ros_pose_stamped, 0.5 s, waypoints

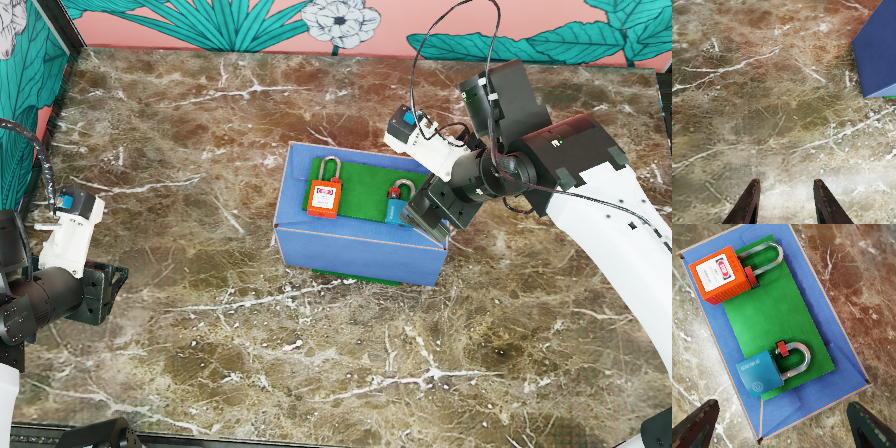R 347 -77 218, 26 45 -86, 85 -53 -3, 88. L 225 325 194, 56 -12 -82, -18 -98 2, 39. Camera -3 3 873, 41 5 -91, 6 -100 -2
right_pose: {position: {x: 0.3472, y: -0.0768, z: 0.2182}, orientation: {x: -0.846, y: -0.463, z: -0.227, w: 0.139}}
right_gripper: {position: 0.0881}
left_pose: {position: {x: 0.2252, y: 0.3252, z: 0.1938}, orientation: {x: 0.950, y: -0.082, z: 0.297, w: 0.039}}
left_gripper: {position: 0.0391}

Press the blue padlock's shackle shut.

right_pose: {position: {x: 0.3529, y: -0.0740, z: 0.2116}, orientation: {x: -0.726, y: -0.637, z: -0.193, w: 0.173}}
right_gripper: {position: 0.0883}
left_pose: {position: {x: 0.2291, y: 0.3301, z: 0.1924}, orientation: {x: 0.950, y: -0.083, z: 0.300, w: 0.028}}
left_gripper: {position: 0.0400}
